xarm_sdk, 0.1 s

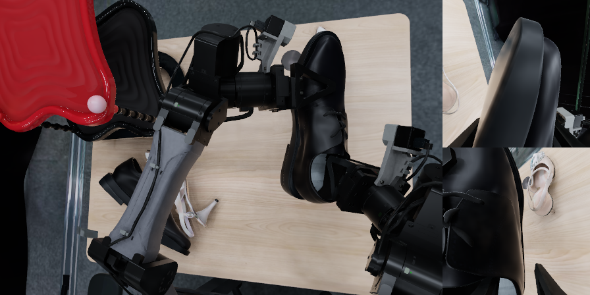R 335 -175 209, 59 54 -60, -12 -68 -73, 40. L 457 -135 237, 9 -87 -49, -13 -50 86, 69. Camera 300 -199 867, 9 34 -94, 3 -94 -34
right.set_servo_cartesian([334.7, -174.7, 209.3, -129.5, -19.7, -32.0])
right.set_gripper_position(372)
left.set_servo_cartesian([457.5, -134.7, 236.8, 119.7, -9.2, 0.5])
left.set_gripper_position(634)

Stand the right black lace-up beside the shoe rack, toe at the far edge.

right.set_servo_cartesian([336.0, -174.6, 205.9, -129.3, -19.4, -31.9])
right.set_gripper_position(367)
left.set_servo_cartesian([457.2, -134.8, 237.0, 119.6, -9.1, 0.5])
left.set_gripper_position(258)
